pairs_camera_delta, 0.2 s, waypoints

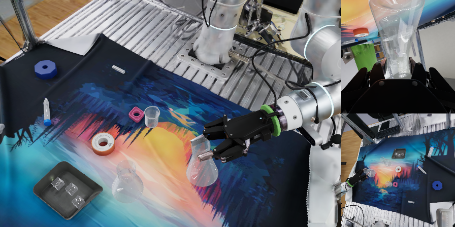R 74 90 726, -93 37 -4, 28 63 -73, 48. Camera 782, 9 -60 -79

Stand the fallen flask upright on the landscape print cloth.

position x=+18 y=+15 z=+31 rotation rx=+10.2 ry=-18.2 rz=-2.2 grip=-40
